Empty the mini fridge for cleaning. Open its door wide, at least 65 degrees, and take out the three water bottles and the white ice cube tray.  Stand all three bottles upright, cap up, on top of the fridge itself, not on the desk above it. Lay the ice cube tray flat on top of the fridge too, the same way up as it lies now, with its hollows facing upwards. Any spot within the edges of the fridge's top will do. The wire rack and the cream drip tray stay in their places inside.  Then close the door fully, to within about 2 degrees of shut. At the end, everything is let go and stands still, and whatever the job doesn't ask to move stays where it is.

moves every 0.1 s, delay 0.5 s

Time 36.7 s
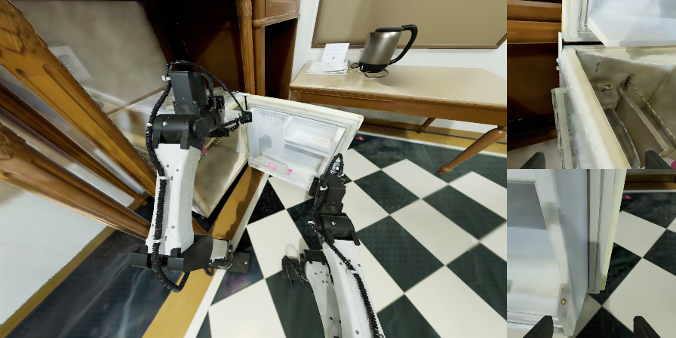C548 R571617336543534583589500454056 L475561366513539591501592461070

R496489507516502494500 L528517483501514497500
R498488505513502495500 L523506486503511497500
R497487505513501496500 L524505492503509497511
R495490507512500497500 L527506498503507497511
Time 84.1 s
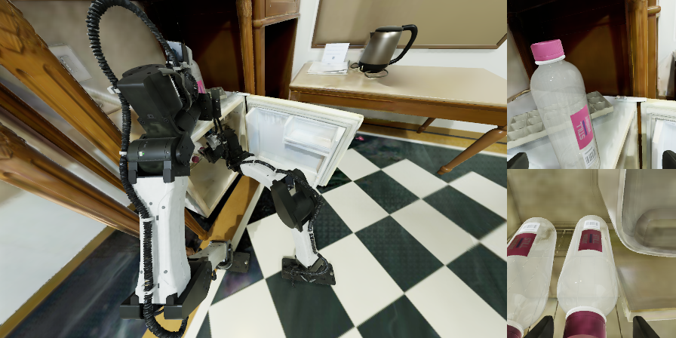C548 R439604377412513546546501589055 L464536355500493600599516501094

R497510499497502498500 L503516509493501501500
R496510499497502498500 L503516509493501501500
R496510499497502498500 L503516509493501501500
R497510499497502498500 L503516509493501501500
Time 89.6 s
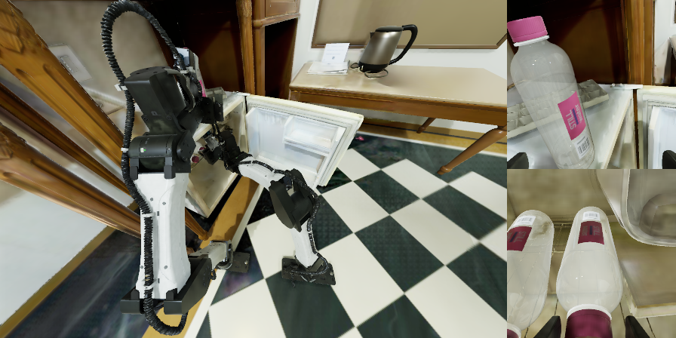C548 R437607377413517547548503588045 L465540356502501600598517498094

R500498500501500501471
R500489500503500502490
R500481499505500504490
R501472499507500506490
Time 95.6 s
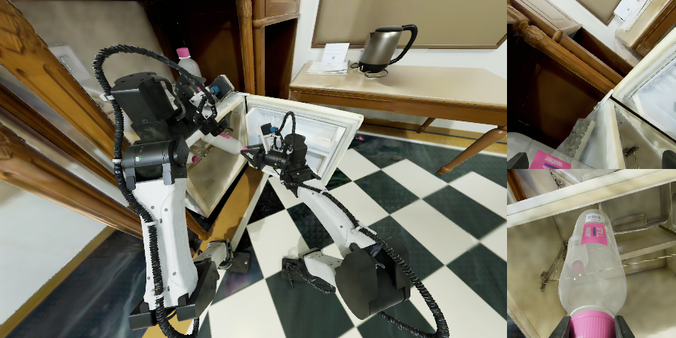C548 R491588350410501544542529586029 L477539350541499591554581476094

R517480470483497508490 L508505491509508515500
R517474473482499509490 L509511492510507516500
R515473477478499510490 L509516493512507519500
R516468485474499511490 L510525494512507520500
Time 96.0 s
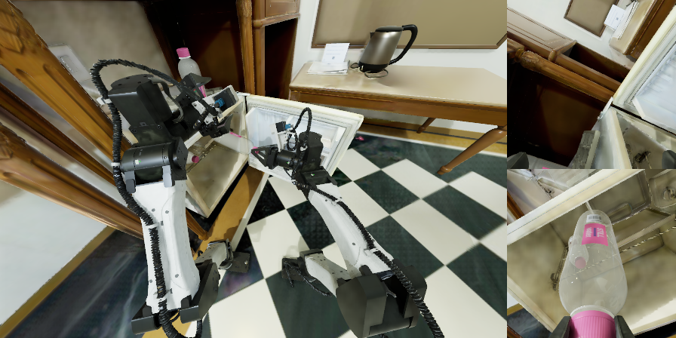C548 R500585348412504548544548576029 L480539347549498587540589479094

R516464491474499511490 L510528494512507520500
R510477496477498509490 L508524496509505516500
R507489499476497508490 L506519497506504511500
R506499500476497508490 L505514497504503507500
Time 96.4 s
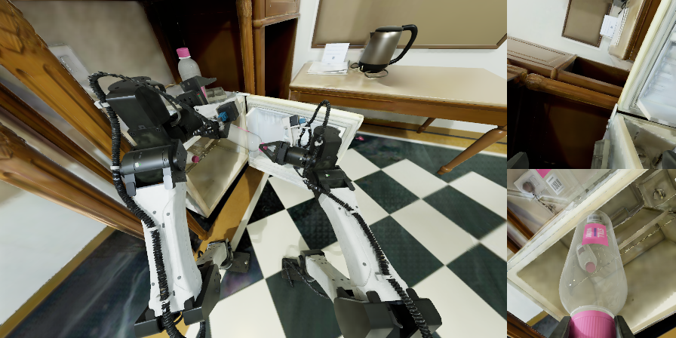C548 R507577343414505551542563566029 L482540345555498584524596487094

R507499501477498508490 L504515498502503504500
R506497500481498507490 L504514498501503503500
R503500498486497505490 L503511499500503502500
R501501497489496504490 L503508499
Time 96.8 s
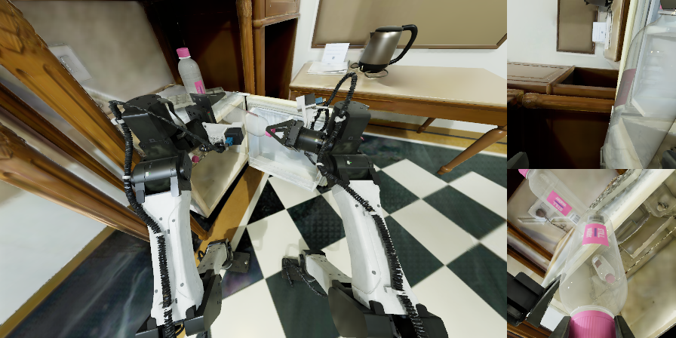C548 R512560341415503553538574555029 L484547344559500581506600495094

R501502497491496503490 L503507499
R502501498493496503490 L502507500
R502501499494496502490 L502507500
R502501498495496502490 L502507500
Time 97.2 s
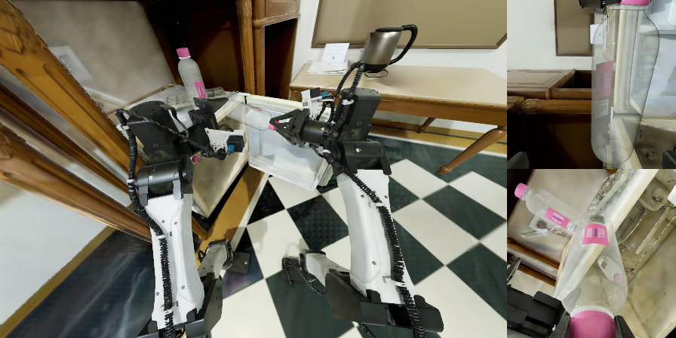C548 R515556343417506555534584543029 L485550343560501580501600498094

R501500498495496502490 L502507500
R501502498495496502490 L502507500
R500504498494496502490 L502507500
R500507498494495502490 L502507500
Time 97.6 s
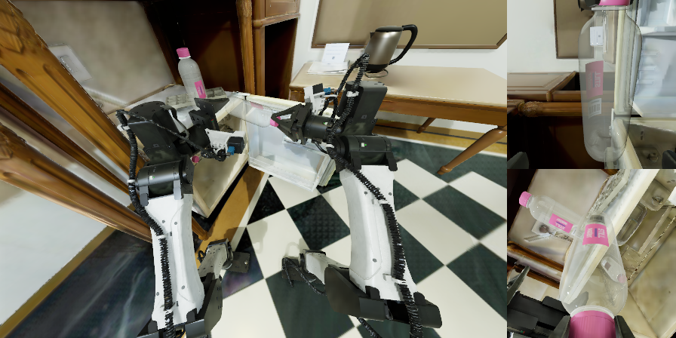C548 R516553343417507556533586539029 L485550343561501579500600499094

R499509498494495502490 L501506500
R499509499494495502490 L501503500
R499509499495495502490
R499509499495495501490
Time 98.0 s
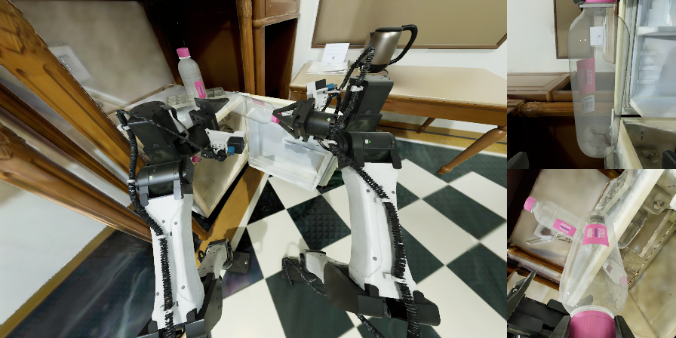C548 R517551343418506556533586539029 L485550343561501579500600499094

R499509499495495501490
R499509499495496501490
R499509498496496501490
R499508498496496501490
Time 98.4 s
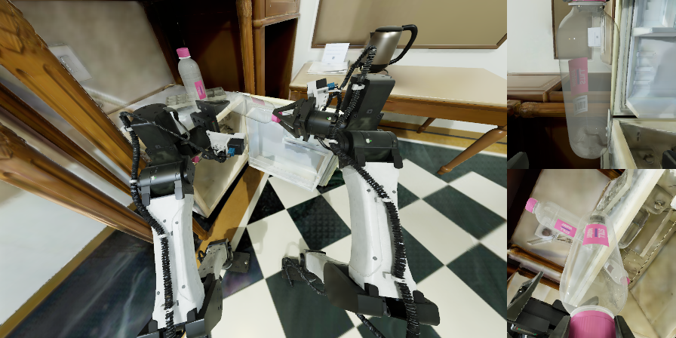C548 R517550343417506556533586539029 L485552343562502579500600497094

R499508498496496501490
R499508498496496501490
R499508498496496501490 L503499506
R499508498496496501490 L506498513
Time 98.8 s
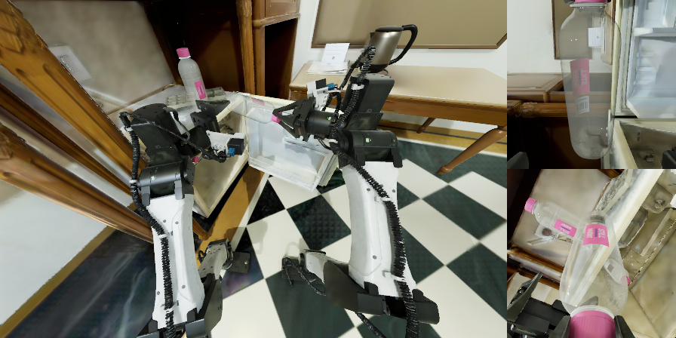C548 R517551343417506556532587538029 L485552343562502579500600498094

R499508498496496501490 L513498526501500500500
R499508499496497501490 L518496535502500500500
R499507501497498501490 L511497534
R500507502497498500490 L509496535501495500500
R500507502497499500490 L509491531503494500500
R500507502 L509486520504495500500
R500505502 L510485518505496500500
R501505502 L510486517504496499500
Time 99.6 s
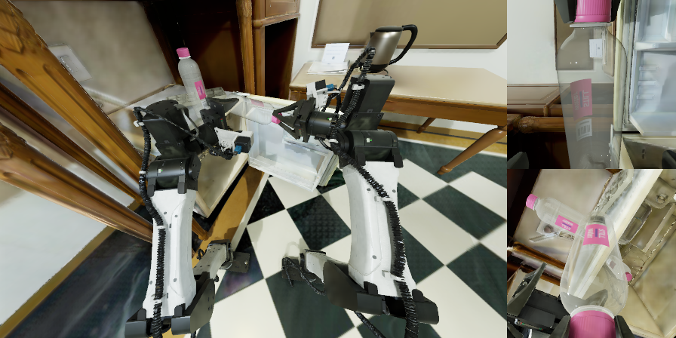C548 R516551342416506554531587538029 L492552348567502574500600498094

R501505502 L511488515503497499500
R500504502 L508489513503497499500
R500504502 L504488510503497499500
R500504501 L502487506503498499500
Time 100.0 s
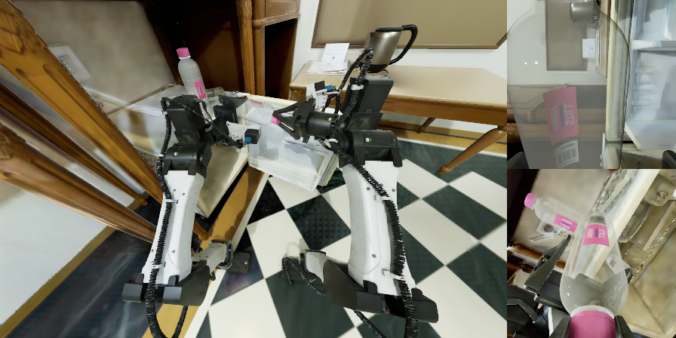C548 R516551342416507553530588537029 L496555357567505574499600494094

R500504501 L500487505503498499500
R500504501 L499487504503498499460
R500504501 L499487504503498499460
R500504502 L500489504502498499460
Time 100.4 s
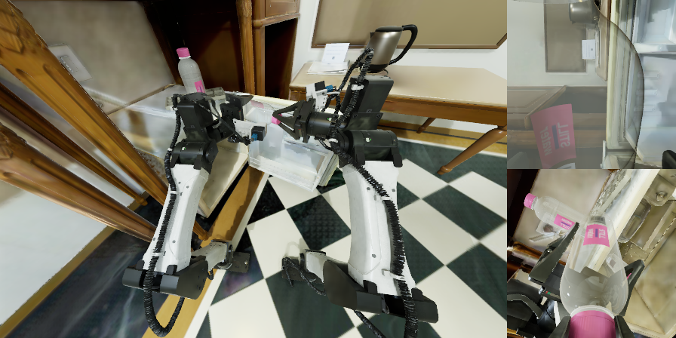C548 R516551342416507553530588537029 L500556360567505574499600494094

R501501503 L500495504500498500460
R501501503 L500495504500498500460
R501501503 L500495504500498499460
R501501503 L500495504500498499460
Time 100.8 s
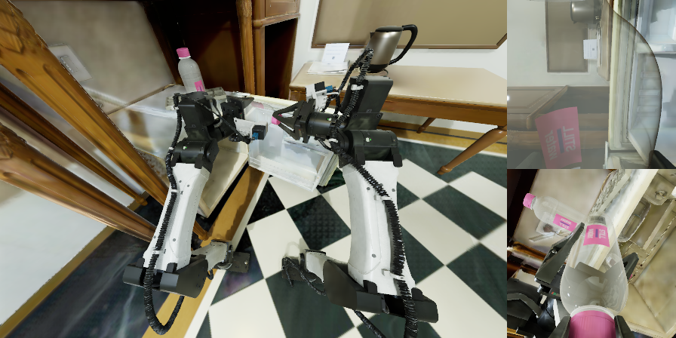C548 R516552342415507553530588536029 L501554361567503574499600496067

R501501503 L500491503501498499490
R501500504502501499490 L500487502503498499490
R501500505502502499490 L500484501504498499490
R501499505502503499490 L500482499505498499490
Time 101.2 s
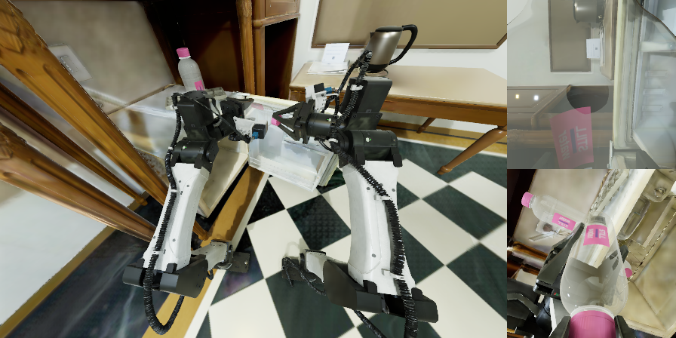C548 R516552342415508553530589535029 L501554361567502574499600497057

R501499506502504499490 L500478498506498498490
R501499506502504499490 L499476498507498498490
R502499507502505499490 L499475497508498498490
R503499507502505499490 L500476497507499498490
R503500506501505499490 L500477497507499498490
R503500506501505499490 L500478497507499498490
R503500506501505499490 L500478497506499498490
R503500506501505499490 L500478497506499498490
R503500506501505499490 L500478497506499498490
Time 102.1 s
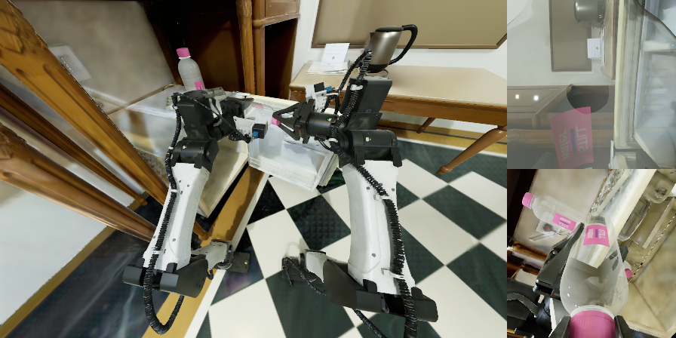C548 R516552342415507553530588536029 L501553361567502575499600498057

R503500506501505499490 L500478497506499498490
R503500506501505499490 L500478497506499498490
R503501506500504499490 L499479497506499498490
R502503505500504499490 L499482496505499498490
R502504504499503499490 L499484496504499498490
R502505505499503499490 L499486496504499498490
R502506505498503499490 L499487496504499498490
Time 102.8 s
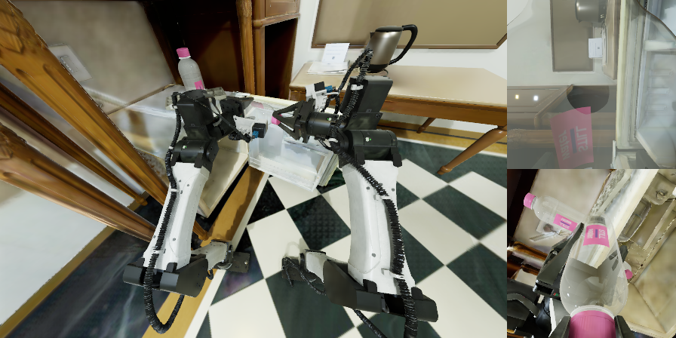C548 R516551342415507553530588537029 L501552361567501575499600499057

R502507505498503499490 L499487496503499498490
R502507504498503499490 L499487496503499498490
R502506504498503499490 L500487496503499498490
R502507504498503499490 L500488496503499498490
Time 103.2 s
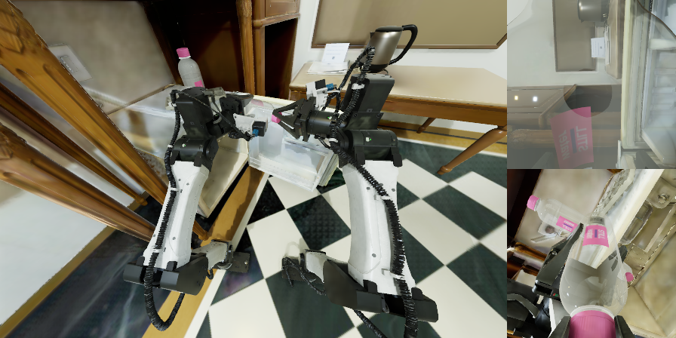C548 R516550342416506553530588538029 L501551361566500575499600501057

R502507504498503499490 L500488496503499498490
R502507504498503499490 L500488496503499498490
R502507504498503499490 L500488496503499498490
R502507504498503499490 L500488496503499498490
R502507504498503499490 L500488496503500498490
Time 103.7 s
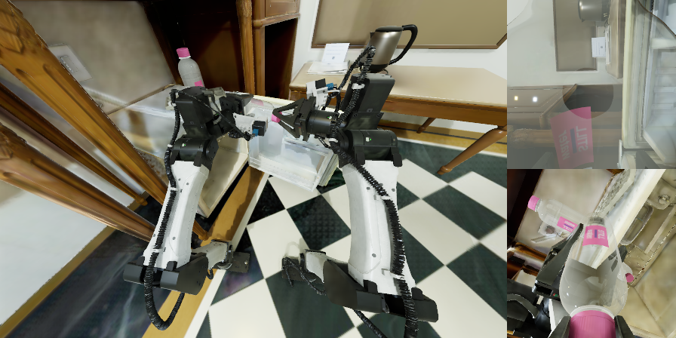C548 R516550342416505554530587538029 L500551361566500575499600501057

R502507504498503499490 L500489495503500498490
R502507503498503499490 L500489495503500498490
R502507503497502499490 L500489495503500498490
R502508503497502499490 L500489495503500498490
R502508503497502499490 L500489495503500498490
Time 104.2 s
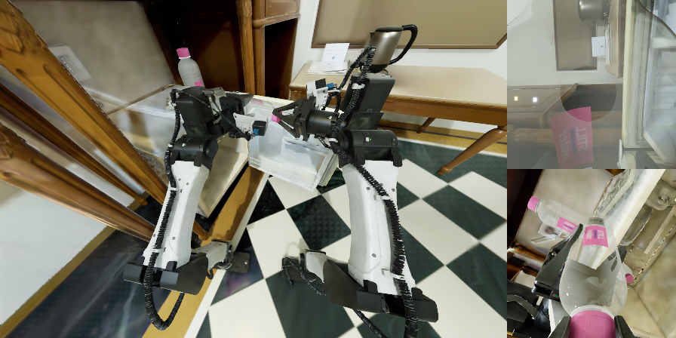C548 R516550342416506554530587538029 L500551361566500575499600501057

R502508503497502499490 L500489495503500498490
R502508502496501499540 L499486494504500498490
R501508500496500500540 L499482493506500498490
R500509496493497501539 L499475491510500498490
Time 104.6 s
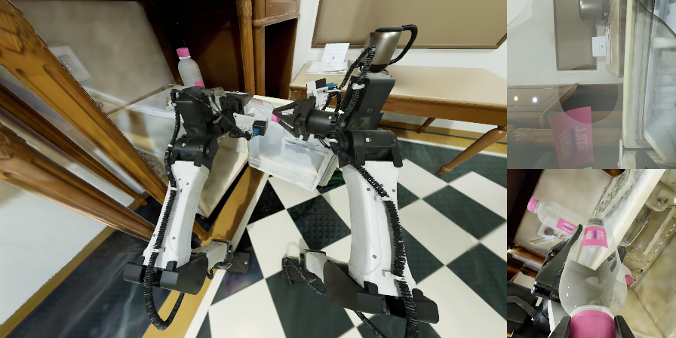C548 R516550342417506555531587538029 L500550361566500575499600501057

R496510488489492504508 L497468490513500499490
R497511480487489505500 L494465492514501499490
R497513473486485506500 L491462493514502499490
R505512471490487503481 L480464505509497496490
R511512471494490501480 L469469517503492493490
R511516478493492501489 L464472520501488492490
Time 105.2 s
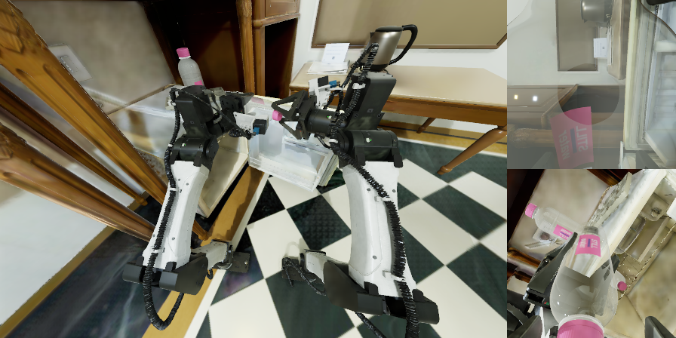C548 R518550344419505559535585540073 L501549361566499575501600501057

R503534486494492498500 L465472513498485487490
R491545490499489495500 L477478503495486484490
R483555489502487493500 L482485500492488482490
R478555487505486492500 L483488499491487481490
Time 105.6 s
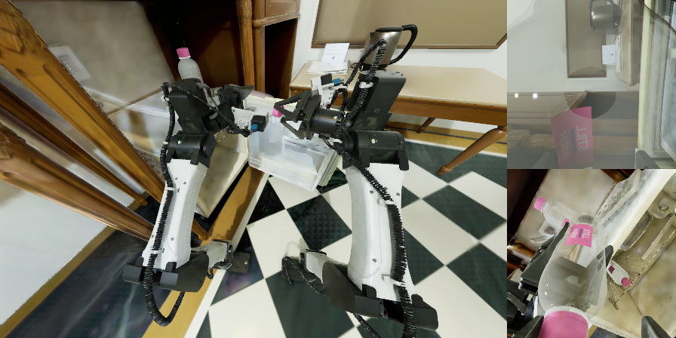C548 R519547340417504555534582546061 L501544359569495572502600506057

R480546488505487493500 L484491498492488484490
R481544488506488492500 L483489495494488484490
R482546488507489492500 L482486491496488484490
R481549488505489493500 L482484489497489485490
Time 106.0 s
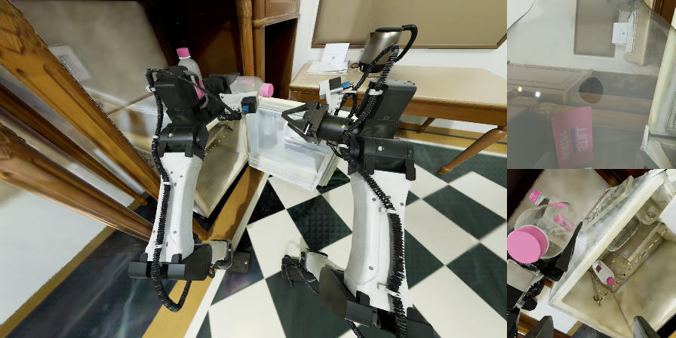C548 R523553339418506557541576551055 L492536363558490581514599503057

R482551488505490492500 L481481485498489484490
R482551489507490492500 L480479483499489483490
R483549490506491492500 L481480483499489484490
R480543501505493492500 L481481482499489483490
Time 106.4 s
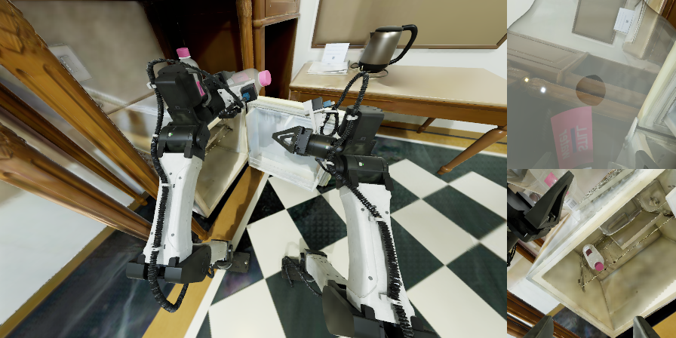C548 R517566336415509552545563563055 L490536365549491587530595493057

R476537512506494492500 L480481482499488482490
R477532516504495494500 L481484484500489484490
R474533523501496495500 L480484484501489485490
R471532526500496495500 L480484484501490485490
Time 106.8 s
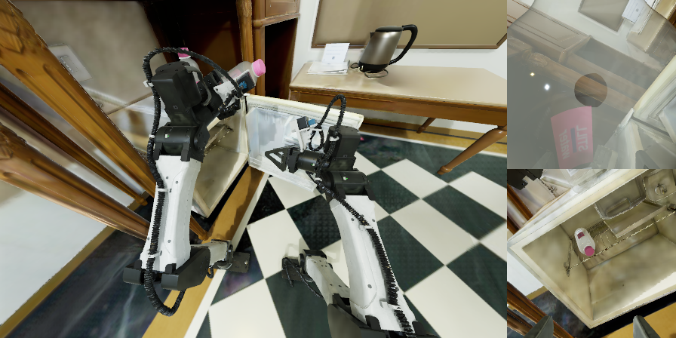C548 R512579335413512548547548574055 L486535363539491592545589489057

R466531527500496495500 L480484483501490485490
R473529520498496496500 L483484484503492488490
R472529518498497496500 L482484484503491488490
R468528516499496496500 L481484484504491488490
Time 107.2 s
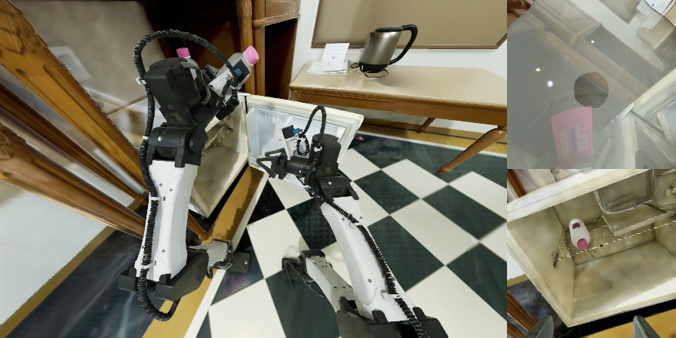C548 R505585338413512548549531582055 L483533360529491595560579489057

R460531517499495495500 L480483484504491487490
R468530514497496496500 L482484486504492489490
R468528511498497496500 L479484486504491489490
R465524508500497497500 L475484486504490489490
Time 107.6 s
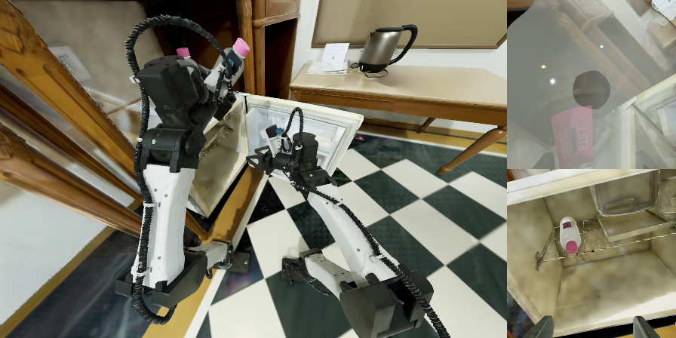C548 R496589346413512548550520584055 L480533358520492598571570491057

R457526508501496497500 L472486486504488488490
R465527507498496497500 L475487487505490490490
R466529504497496497500 L472487487505488490490
R464527500498495497500 L469487487505487489490
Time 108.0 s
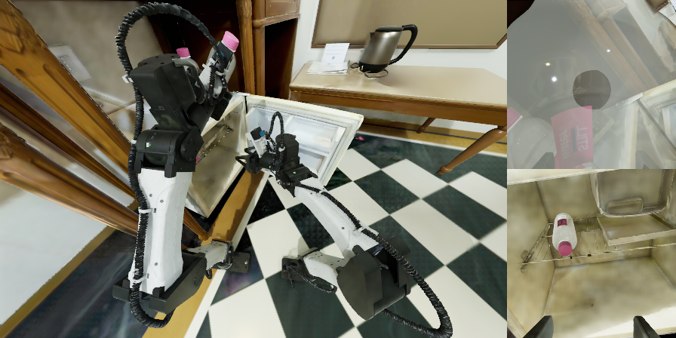C548 R486593352413513548550512586055 L476532356512491599579561496057

R456530496498493496500 L467488486505486488490
R464530497496493496500 L471488487505488490490
R471529496494494496500 L467488484506486488490
R476525494493493497500 L462487480506484485490
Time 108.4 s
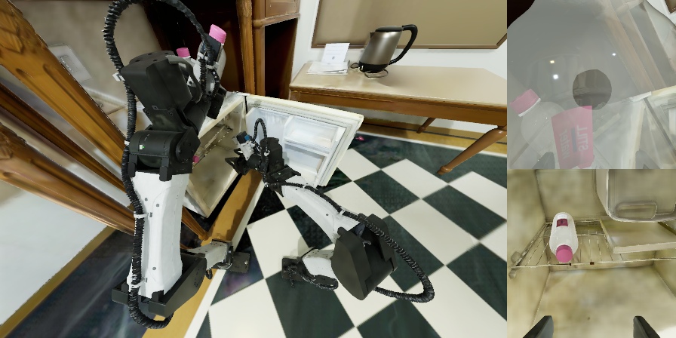C548 R474597354413511549549504587055 L471531354504491600585552502057

R480521493493493497500 L456486475508481482490
R485519493492493497500 L454486472509479481490
R491518495492494497500 L455486474510478482490
R493517496492495498500 L454486476511476484490
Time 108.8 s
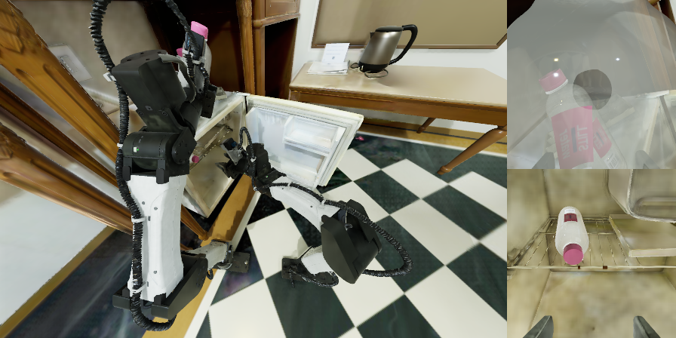C548 R463602354412511547547499588055 L465530352492491599590542511057

R493518495491494498500 L452488487510474487490
R493519495491494498500 L451492497508472489490
R493520495490494497500 L451495507507472490490
R493520494490494497500 L452499513507472491490
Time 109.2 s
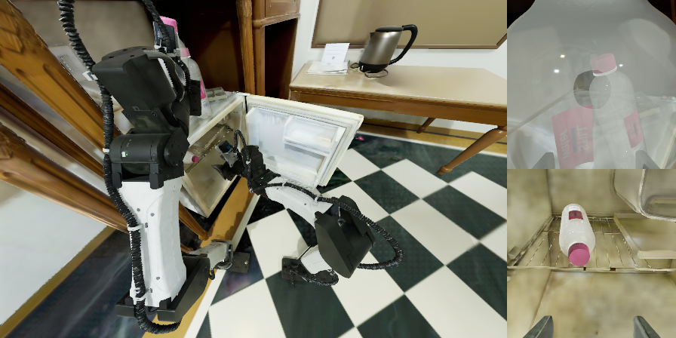C548 R460604353412511546546497589055 L454528347474490596592526528057

R493520494490494497500 L453499516508473492490
R493520494490494497500 L455496514510474493490
R493521494490494497500 L455492515512478495490
R493521494490494497500 L455491516513481496490
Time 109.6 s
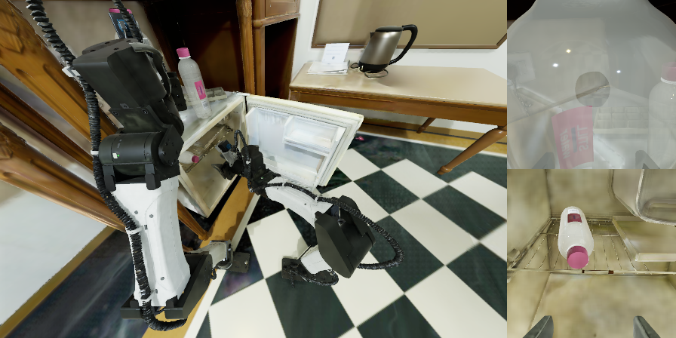C548 R460603353412510547547496588055 L441526343450489586585510551057

R493520494490494497500 L459491516513484498490
R493519494490494497500 L462499518510487499490
R494518494491494497500 L464506518507490500490
R494518494491494497500 L470507514505492501490
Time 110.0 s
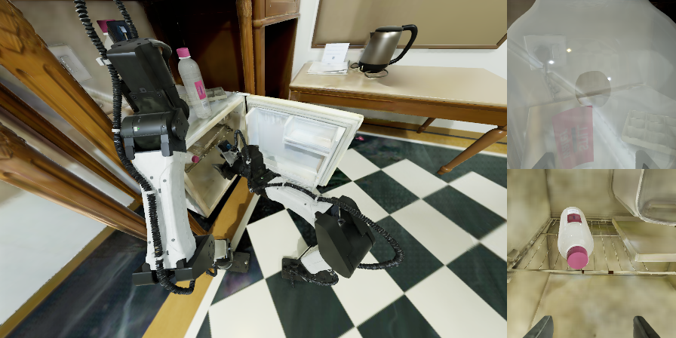C548 R460603354412510547547496588055 L429529350429493570570501571057

R494519494491494497500 L476519513500495501490
R494519494490494497500 L483527515495497500490
R494519494490494497500 L486532514492498500490
R494519494490494497500 L489524508493499500490
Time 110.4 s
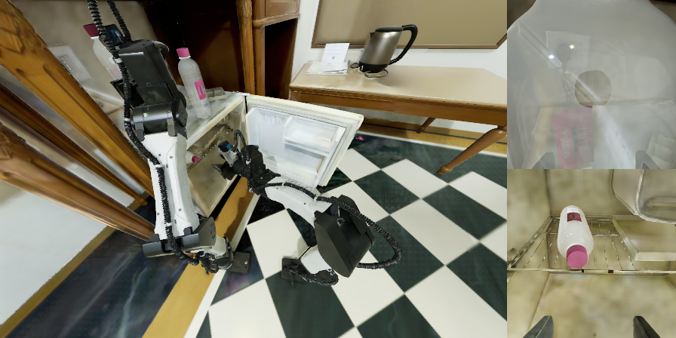C548 R460603354412510547547496588055 L418530356419491558558493581057

R494519494490494497500 L490518504495499501490
R494519494490494497500 L492513500496499501490
R495518494491495497500 L493512500496499501490
R497514494493496498500 L493510499497500501490
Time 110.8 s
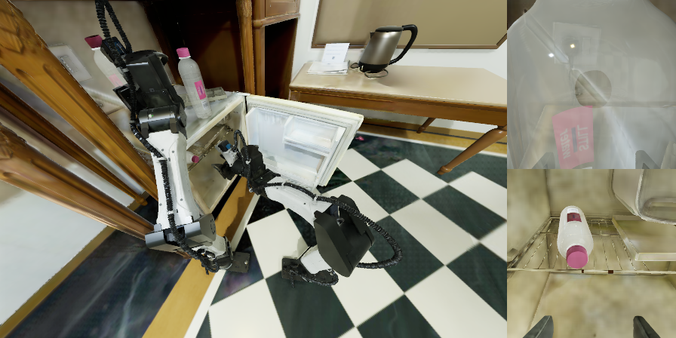C548 R460603354412510547547496588055 L412536360416493553554492584057

R498508495495497499500 L494509498497500501490
R499505496497498500500 L494510498496500501490
R499504497497498500500 L494508497497500501490
R499504497 L494508497497500501490
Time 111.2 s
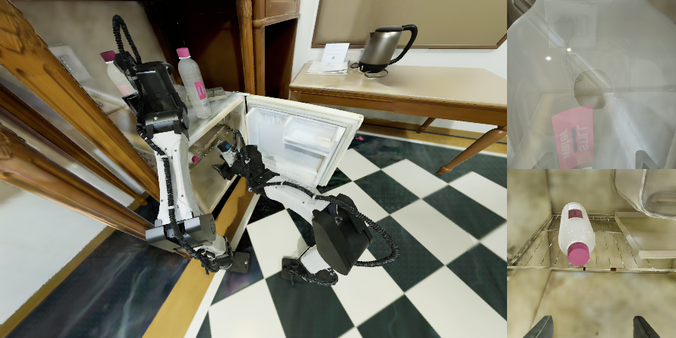C548 R459605354412513545545498589055 L411543362415498553553497585057

R499504497 L494509498496500501490
R500504497 L494509498496500501490
R500504497 L494509498496500501490
R500504498 L494509498496500501490
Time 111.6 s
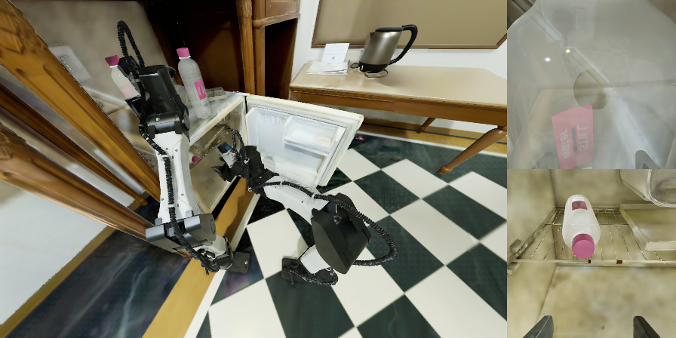C548 R458607353411515543544501590055 L411545363415500553553499585057

R500504498 L494509498496500501490
R500504498 L494509498496500501490
R500504498 L494509498496499501490
R500504498 L495509500495499500490
R500504498 L497509501495499500490
R500504499 L497509502495499500490
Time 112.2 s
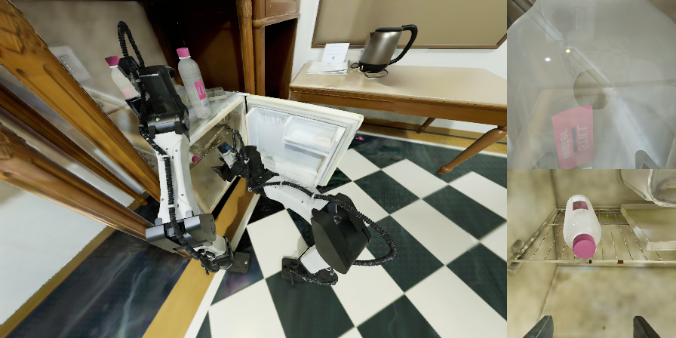C548 R458607353411515543543501590055 L410545363415499553553498585057

R500503499 L498509502495499500490
R500503500 L498509502495499500490
R501503500 L498509502495499500490
R500502500 L498508502495499500490
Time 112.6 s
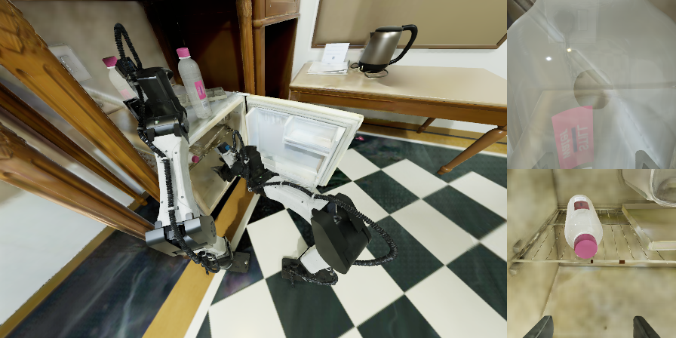C548 R458607352410515542543502591055 L410545362415498553553497585057

R501502500 L498509502495499500490
R501502500 L498508502495499500490
R501502500 L498508502495499500490
L498508502495500500490
R501502500 L498508502495500500490
R501502500 L498508502495499500490
R500502500 L498508502495499500490
L498508502495499500490
L498508502495499500490
L498508502495499500490
L498508502495500500490
L498508502495500500490
L498507502495499500531
L499507501496499500531
R501502500 L500506500497499500526
L501507498496499499500
L510509493494497499500
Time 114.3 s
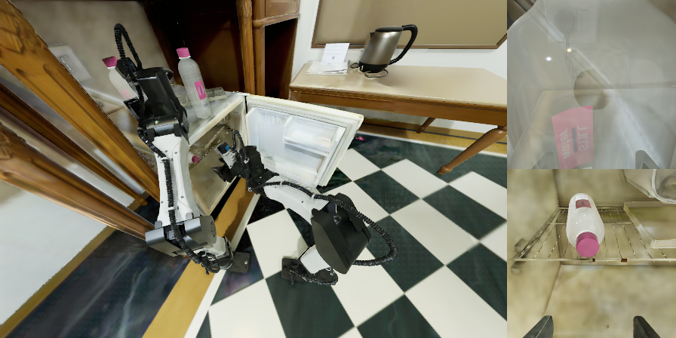C548 R458607352410516541542503591055 L410545362415498553553497585057

L518512489492495498500
L529512487491498499500
L537514488489502499500
L530519491487502499500
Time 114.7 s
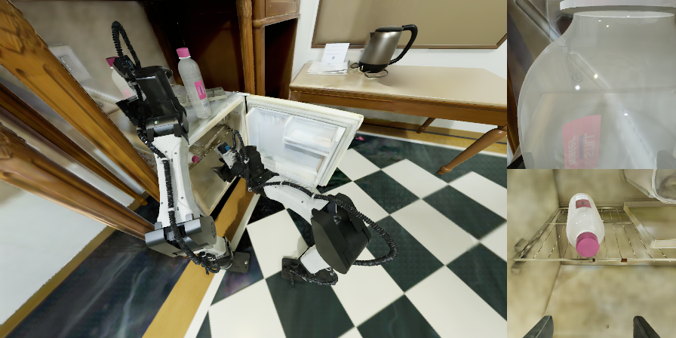C548 R458607352410516541542503591055 L410543361415496553553495584086

R492501503500498499500 L530520498484508500508
R484501505500495499500 L532523505480514502508
R471500511500492499500 L534524509478519504505
R461493514501490501500 L535523510479522505500
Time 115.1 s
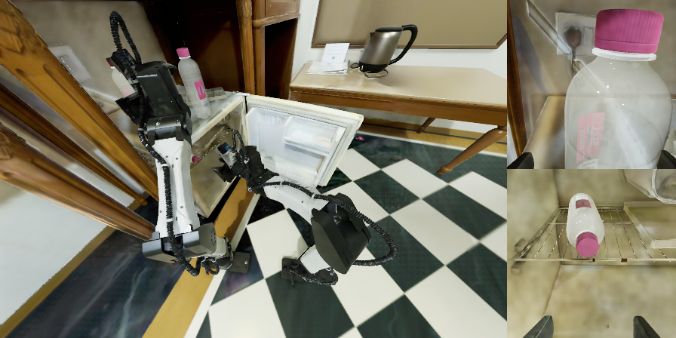C548 R458607352410516541542503591055 L416539356415493553553491584086

R463487511503490502500 L529522510481520505500
R463486509503492502500 L533522510481523505500
R463487510503494501500 L538523510480526506500
R460488511503496501500 L545523507480529507500
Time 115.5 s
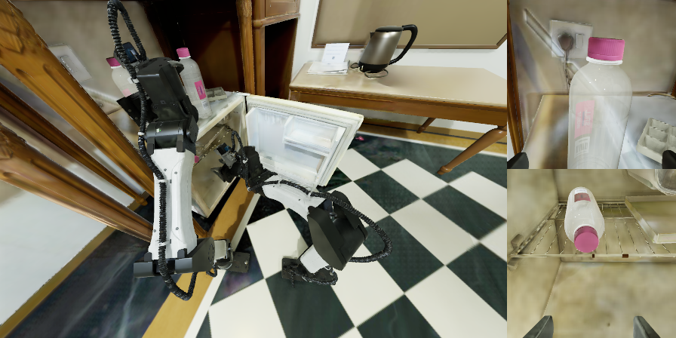C548 R456610354410518540541504591055 L426536351420492560560492579094

R459490509503497501500 L548520501482531508500
R467493506502498501500 L546518495484529508500
R475492505 L542517493485526508500
R482491505 L537519496486523507500
